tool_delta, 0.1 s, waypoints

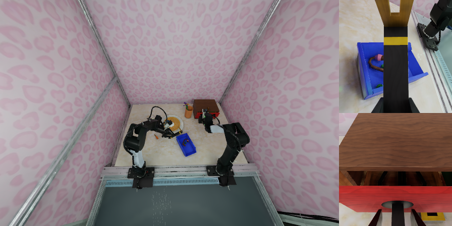R 329 801 620, 1 47 88, 100 -1 0, 31. L 25 763 393, 90 38 -24, -5 -45 -89, 24. Camera 887, 0 77 64, 100 1 0

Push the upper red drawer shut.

R527499507501507500501 L500500500500500500489
